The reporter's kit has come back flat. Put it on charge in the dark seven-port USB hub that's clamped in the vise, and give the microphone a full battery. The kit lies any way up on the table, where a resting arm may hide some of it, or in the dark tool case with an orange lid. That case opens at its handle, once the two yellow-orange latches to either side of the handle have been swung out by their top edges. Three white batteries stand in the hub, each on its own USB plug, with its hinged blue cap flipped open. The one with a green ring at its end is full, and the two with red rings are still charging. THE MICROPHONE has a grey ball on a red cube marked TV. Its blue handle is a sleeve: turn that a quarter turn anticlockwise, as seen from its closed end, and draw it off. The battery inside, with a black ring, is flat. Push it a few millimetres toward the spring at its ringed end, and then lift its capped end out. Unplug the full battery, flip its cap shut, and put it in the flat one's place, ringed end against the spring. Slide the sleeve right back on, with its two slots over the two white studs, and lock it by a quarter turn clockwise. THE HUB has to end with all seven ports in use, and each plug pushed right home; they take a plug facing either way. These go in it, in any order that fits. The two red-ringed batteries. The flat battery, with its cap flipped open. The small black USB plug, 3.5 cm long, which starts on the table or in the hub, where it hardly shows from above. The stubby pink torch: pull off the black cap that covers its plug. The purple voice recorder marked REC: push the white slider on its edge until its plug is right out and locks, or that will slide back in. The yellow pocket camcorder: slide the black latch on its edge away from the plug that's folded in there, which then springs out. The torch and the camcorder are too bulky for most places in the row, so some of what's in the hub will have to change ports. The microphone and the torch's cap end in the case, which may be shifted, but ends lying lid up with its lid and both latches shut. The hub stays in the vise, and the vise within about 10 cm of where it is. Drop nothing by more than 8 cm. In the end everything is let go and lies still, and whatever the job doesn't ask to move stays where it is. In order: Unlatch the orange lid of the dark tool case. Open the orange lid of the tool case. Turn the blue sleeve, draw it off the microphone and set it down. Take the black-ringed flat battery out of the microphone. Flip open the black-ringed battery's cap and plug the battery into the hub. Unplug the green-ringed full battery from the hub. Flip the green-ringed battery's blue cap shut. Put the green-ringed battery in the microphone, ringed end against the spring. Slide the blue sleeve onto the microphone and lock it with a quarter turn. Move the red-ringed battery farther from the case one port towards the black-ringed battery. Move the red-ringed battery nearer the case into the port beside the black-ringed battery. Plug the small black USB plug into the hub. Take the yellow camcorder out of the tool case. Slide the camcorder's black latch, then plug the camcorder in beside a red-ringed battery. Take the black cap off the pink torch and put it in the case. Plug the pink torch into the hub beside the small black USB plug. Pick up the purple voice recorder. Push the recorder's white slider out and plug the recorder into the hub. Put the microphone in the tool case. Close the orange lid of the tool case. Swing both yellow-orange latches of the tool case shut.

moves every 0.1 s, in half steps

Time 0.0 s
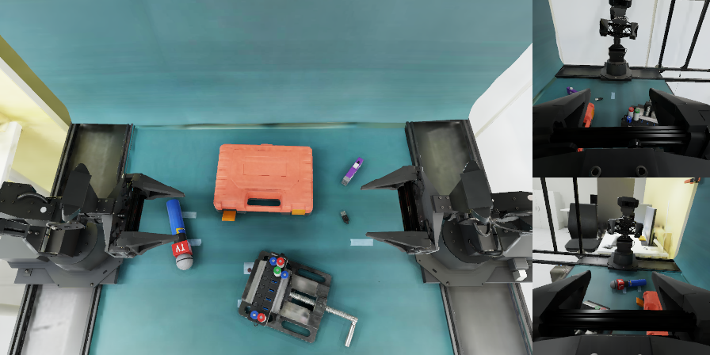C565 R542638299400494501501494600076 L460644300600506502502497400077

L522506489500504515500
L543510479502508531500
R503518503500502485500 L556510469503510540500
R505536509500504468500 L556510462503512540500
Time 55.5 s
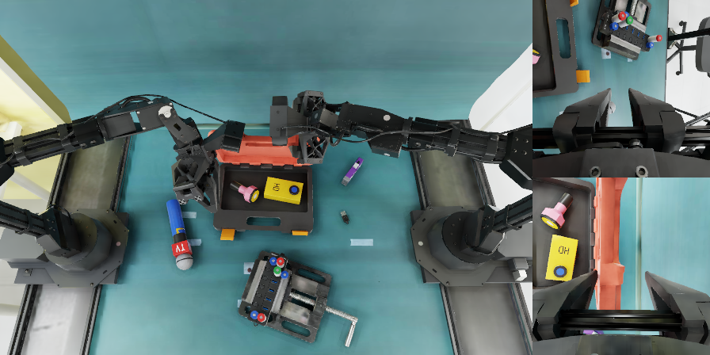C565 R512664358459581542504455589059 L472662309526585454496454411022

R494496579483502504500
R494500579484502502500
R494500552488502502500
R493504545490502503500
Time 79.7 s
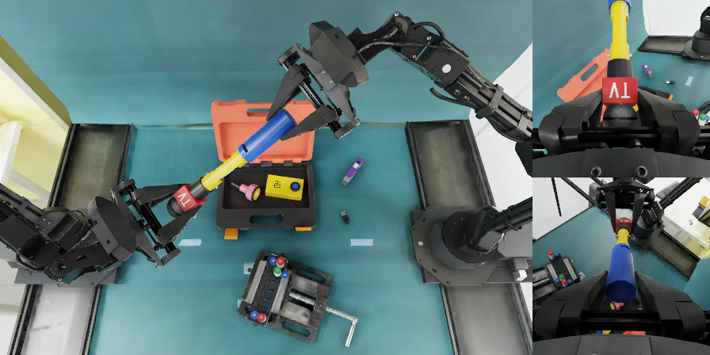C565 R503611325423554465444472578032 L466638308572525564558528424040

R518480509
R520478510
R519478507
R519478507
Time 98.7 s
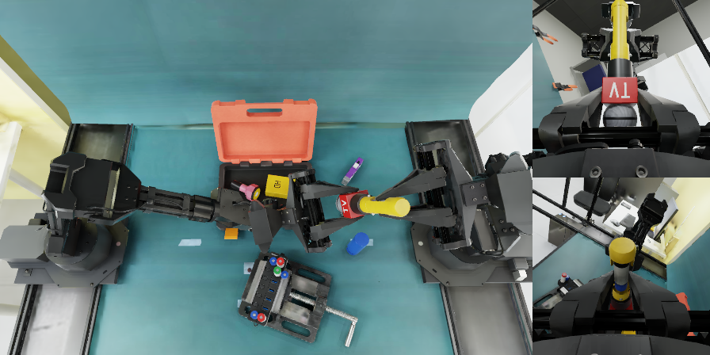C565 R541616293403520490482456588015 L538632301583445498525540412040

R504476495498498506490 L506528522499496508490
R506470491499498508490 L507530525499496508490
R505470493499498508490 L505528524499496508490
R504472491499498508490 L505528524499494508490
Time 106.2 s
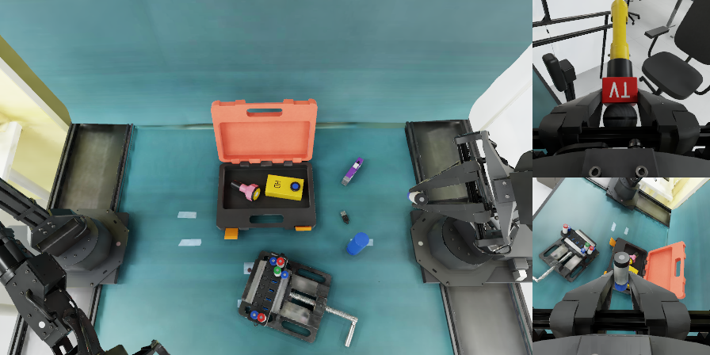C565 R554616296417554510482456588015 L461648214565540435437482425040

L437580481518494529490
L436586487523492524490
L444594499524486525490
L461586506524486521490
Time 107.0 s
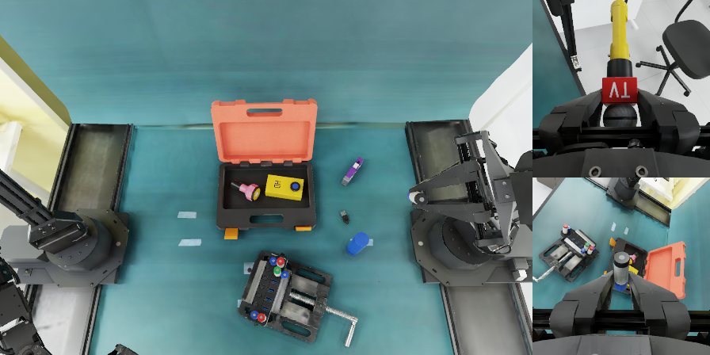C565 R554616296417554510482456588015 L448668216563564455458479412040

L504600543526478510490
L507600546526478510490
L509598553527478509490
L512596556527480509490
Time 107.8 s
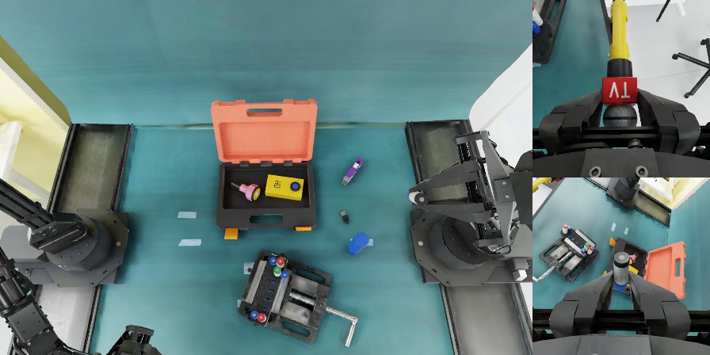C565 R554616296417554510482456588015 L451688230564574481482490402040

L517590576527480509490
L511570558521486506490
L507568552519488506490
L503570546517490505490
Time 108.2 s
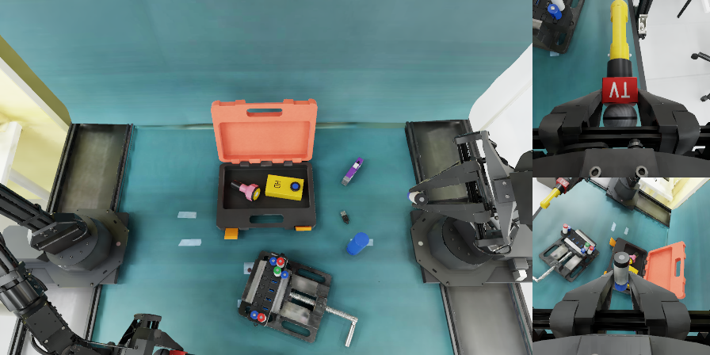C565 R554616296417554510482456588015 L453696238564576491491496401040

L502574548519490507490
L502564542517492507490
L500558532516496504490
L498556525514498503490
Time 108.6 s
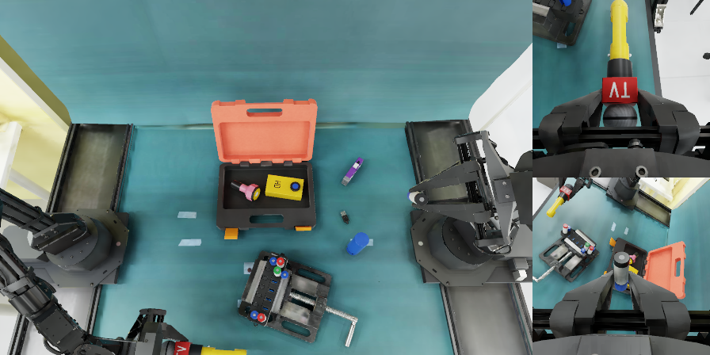C565 R554616296417554510482456588015 L454703242563578496495498400040

L495554522514500503490
L495550522512500503490
L495548522512500503490
L495546522512500503490
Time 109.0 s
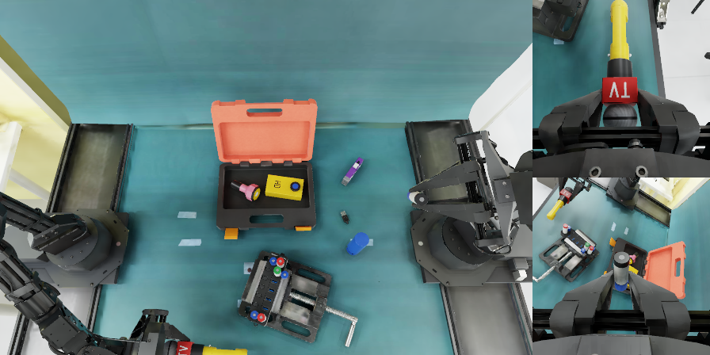C565 R554616296417554510482456588015 L454706242563577496495499400040

L494546519512500503490
L496544520511500504490
L494538521513500505490
L494532521512500503490
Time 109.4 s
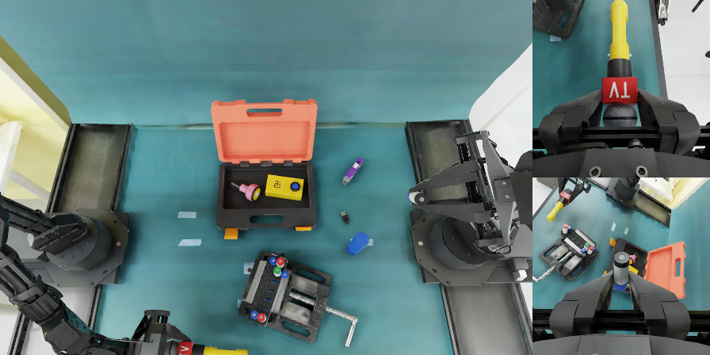C565 R554616296417554510482456588015 L454708241563578496495499400040

L495530522512500503490
L495530524512500503490
L493530523511500504490
L497520518510498502490
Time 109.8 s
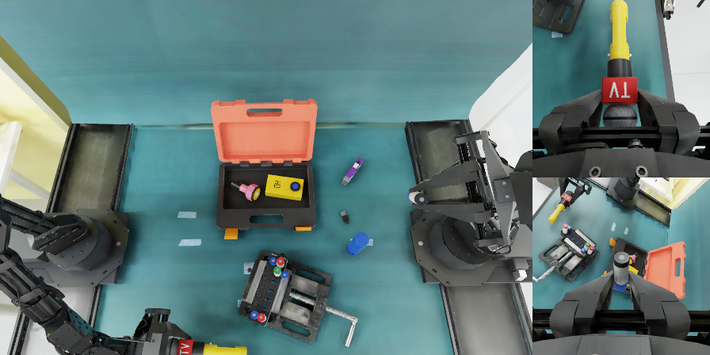C565 R554616296417554510482456588015 L453711243562578498495502400040

L500510511
L500506506
hold
hold
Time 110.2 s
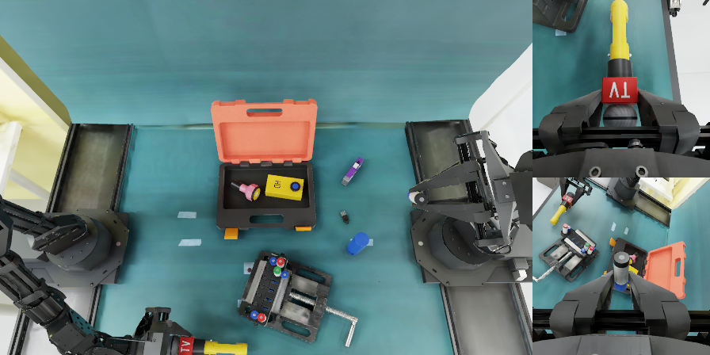C565 R554616296417554510482456588015 L453712244562579500496504400040

hold
L500506500
L500512500
L498510499
L499512497
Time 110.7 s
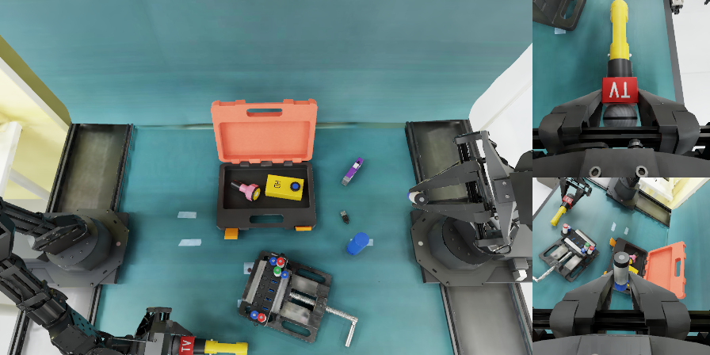C565 R554616296417554510482456588015 L454714245562579501496504400040

L499514497
L498512499
L499512497
L498514499
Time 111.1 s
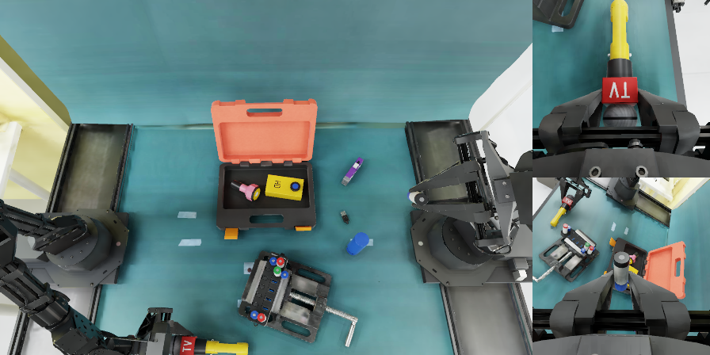C565 R554616296417554510482456588015 L454716244562578501496504400040

L498514499
L500500500500500500490
L500500500
L500500500
hold
L499500497500500500522
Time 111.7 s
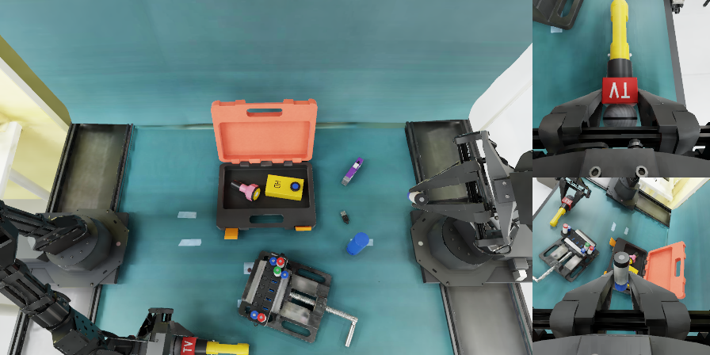C565 R554616296417554510482456588015 L454716244563578500496504400041

L499500497500500500522
L499500497500500500519
L501498498
hold
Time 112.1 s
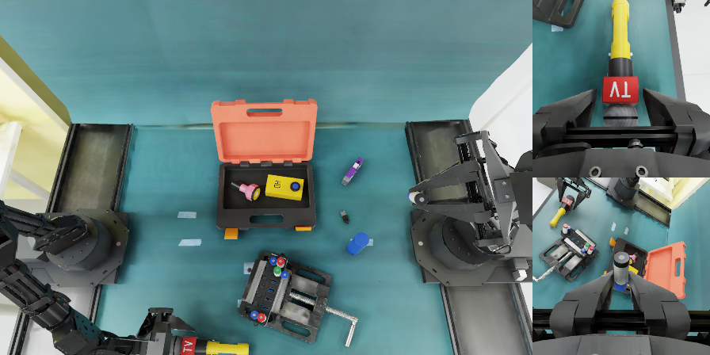C565 R554616296417554510482456588015 L454716244563578501496504400060

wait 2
L483474495
L465450497498502499500
L454432492
R496496473499490504490 L470430484494502493500
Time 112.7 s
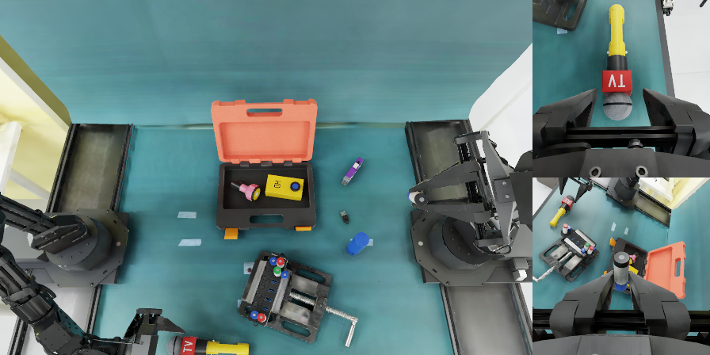C565 R554616296416554509481456588015 L449708243563577500495504400060

R492492445495480507490 L492430473491502490500
R489488426495472507490 L506426464488504487500
R489490446498480506490 L506442468489504489500
R494490446495480507490 L513438473493504491500
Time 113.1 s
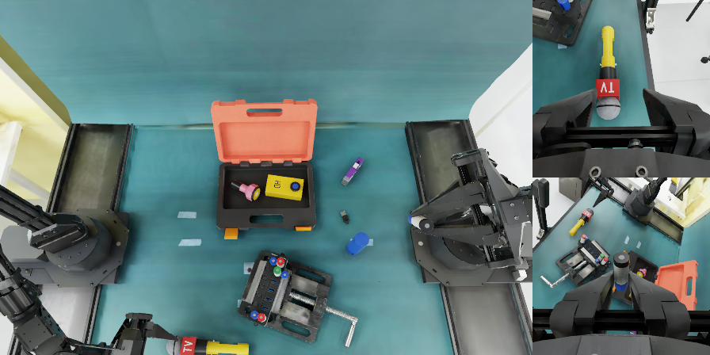C565 R553615286414552497471457586015 L449697239568573496493500400060

R497482438494478509490 L519428475496502490500
R497482423492474510490 L525414476496502490500
R497486443495480507490 L518438481495500491500
R503482445493482508490 L523438490499498493500
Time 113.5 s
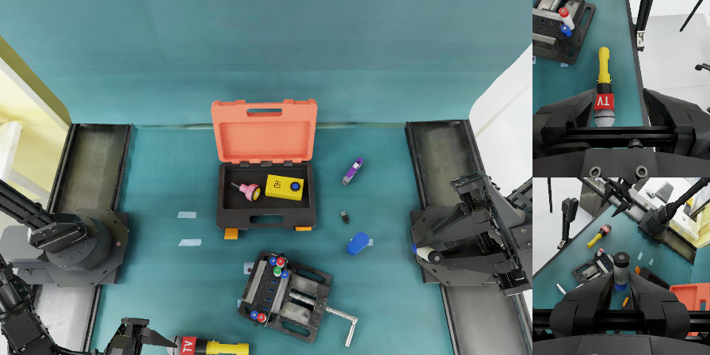C565 R552614275414549483461459582015 L452686236571570495492501400060

R507478436490480509490 L530430499502498494500
R511474420489472511490 L540414503504496495500
R508478443493480508490 L532436502
R511474446490482509490 L532440511503496499500
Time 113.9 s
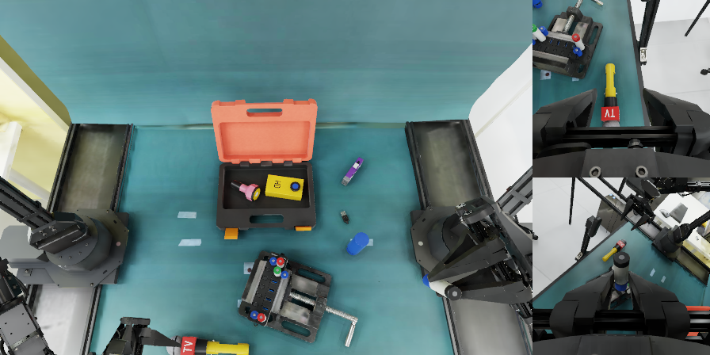C565 R554613264416545470451460578015 L457676238572569499493506400060

R515474435487480510490 L537436519508498501500
R519470421485474509490 L545424527510496502500
R514476443489482506490 L535442521504496501500
R517476447486484507490 L533444524507498505500
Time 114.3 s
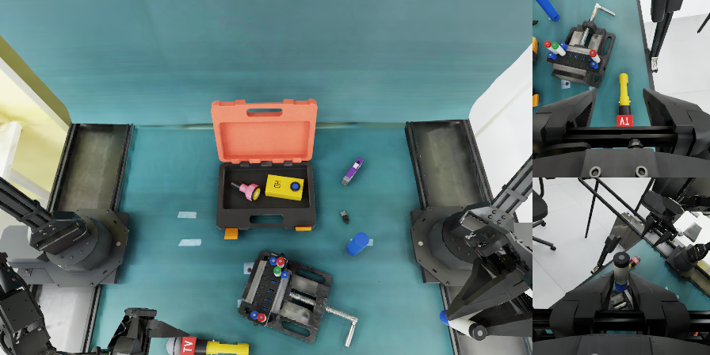C565 R557610253419539457443463574015 L462667242570571505493514401060

R523472438484480508490 L537442532511502509500
R529472423484474508490 L546432542513500512500
R520478445489482506490 L535448531506498507500
R524476447485484505490 L532450532505502509500
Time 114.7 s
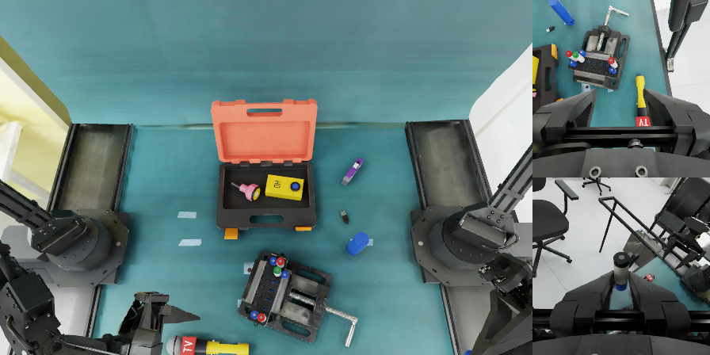C565 R561608242424534445436467569015 L468660249565575511490523403060

R528470440480482507490 L533450535507510514500
R535466430479478509490 L538444544508510516500
R536462426475476507490 L540444551507512516500
R534466425474476507490 L537448547506518517500
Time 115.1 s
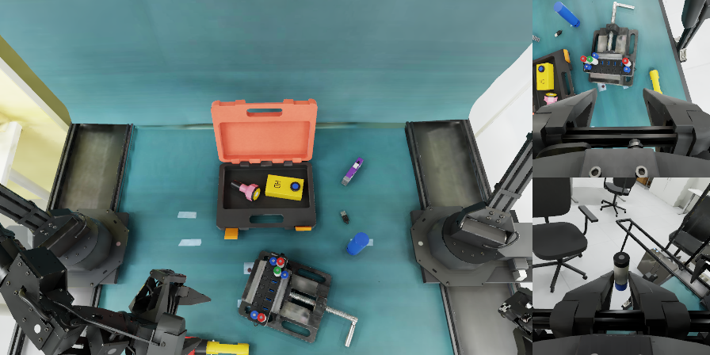C565 R566605230431524432428473564015 L472653258556582512477530407060

R530466437474480505490 L532454539505516515500
R526464435470480505490 L533454541503522514500
R522462429464478503490 L535452547502530516500
R515472452475484503490 L530462534499518508500
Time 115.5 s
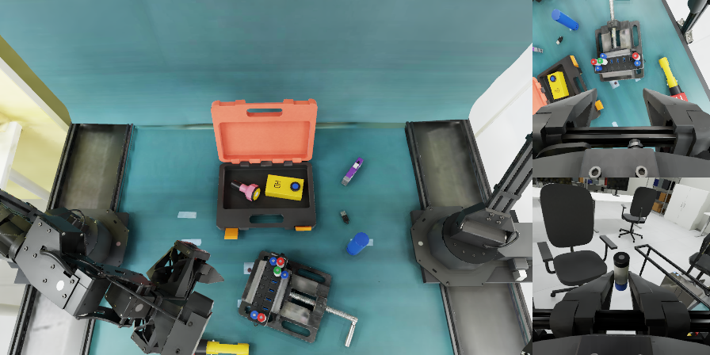C565 R570600218440509421421483558015 L477647266548587508459531414060

R494476461473488502490 L529462535498520506500
R474476462466488499490 L528458533498532506500
R443482477465492497490 L529454540496534505500
R421488498469496496490 L529458540496528500500
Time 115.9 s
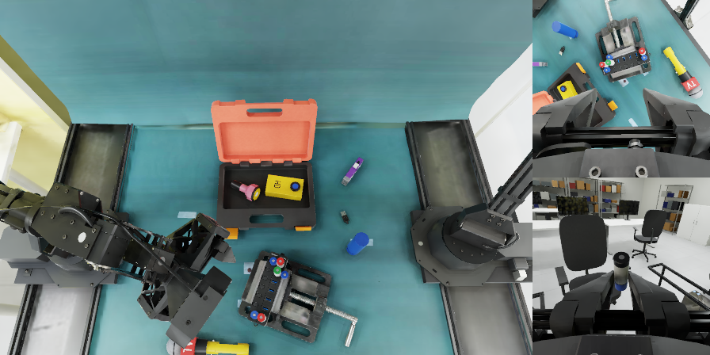C565 R565597212446495416416495554015 L480641273544590501441529425060

R416490511473500493490 L524462531496526499500
R425494519476500495490 L522466526495526496500
R449496520488498497490 L517474516495514496500
R446502528494500500490 L517472518495514496500
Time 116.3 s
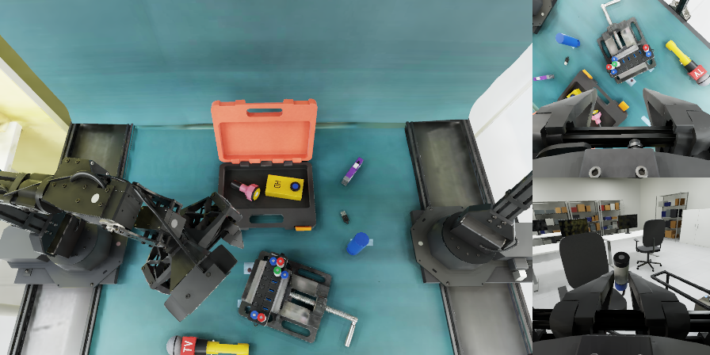C565 R553597214446487417416507554015 L482638277542590494430528434060

R437506533496502500490 L519470518496520494500
R447500530494504500490 L517474516496516494500
R446502538493504495490 L517472522494514493500
R443504544491504494490 L515470521495520491500
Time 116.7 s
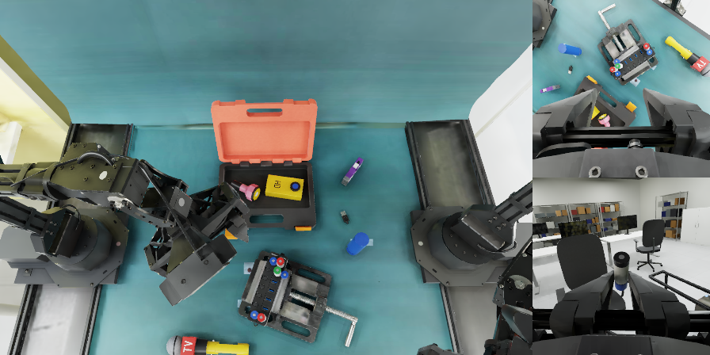C565 R544599218446486417416511553015 L484635280542590488422529444060

R431506554490506494490 L519466527496524490500
R448502544493506495490 L516474519495516491500
R452506545492504493490 L514474519496516490500
R451504551492504493490 L514472519496520488500
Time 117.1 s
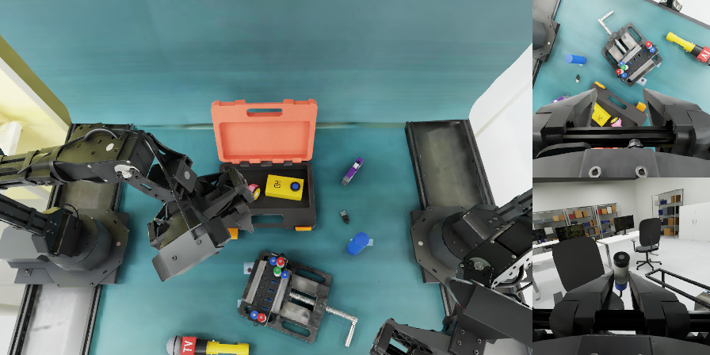C565 R535602224444486419418517554015 L485632284543588482416532455060

R440504564492506493490 L516468524497522486500
R454502550493506495490 L516474519496514490500
R460500551493504495490 L514472519496514488500
R460500555492504493490 L514472519497520486500
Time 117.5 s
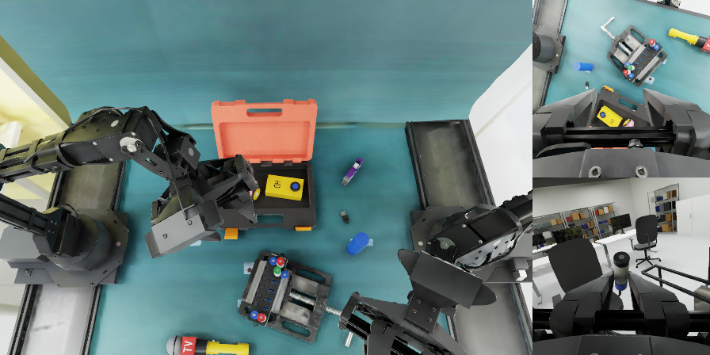C565 R526605232442487420420523555015 L486629288545586477413536467060

R447504572493506491490 L514470525496522483500
R462494558495506496490 L513476520496514488500
R466492557493504495490 L511474520497514486500
R466494562491504494490 L512472518498518484500
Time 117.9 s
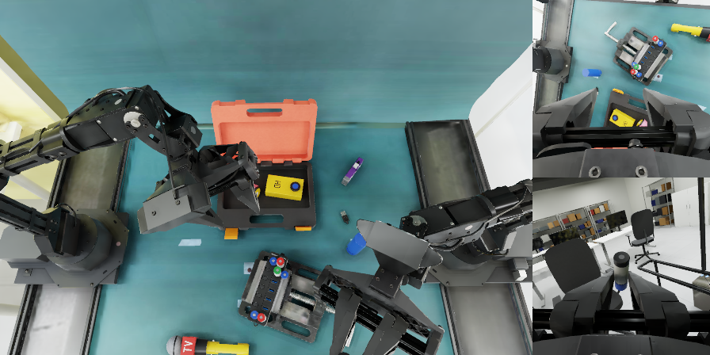C565 R519609241440490421422531555015 L487626292547583471412542478060

R459496574491506494490 L513470522497520481500
R468490563494506498490 L511474520495512485500
R473490562493504495490 L510476519495514485500
R472492564492504493490 L510474519499518482500
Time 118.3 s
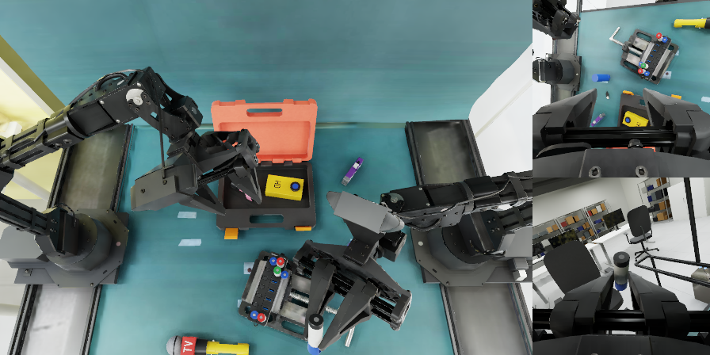C565 R513612251438492422426538555015 L488624295549580466413549489060

R466498579493506491490 L510472523497520480500
R475492563495506496490 L510476517497512486500
R479490563493504497490 L508476518498512484500
R480494565491502494490 L508476518499516480500
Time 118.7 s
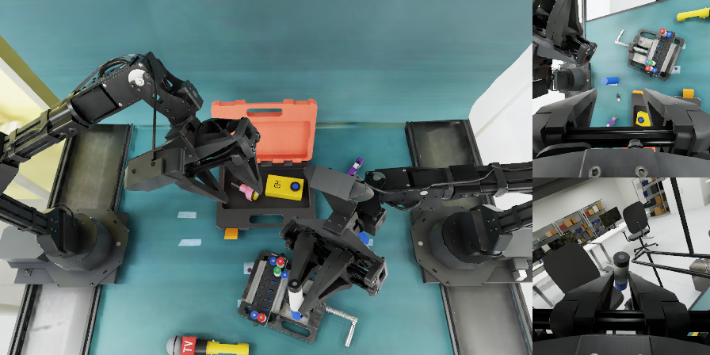C565 R508616261437495423430546554015 L489622299552576461417556500060

R475498583491502490490 L507474525498518478500
R482492566493504495490 L509478521496510483500
R487492564493502495490 L508480518496510483500
R488498568493500491490 L508478516499514480500
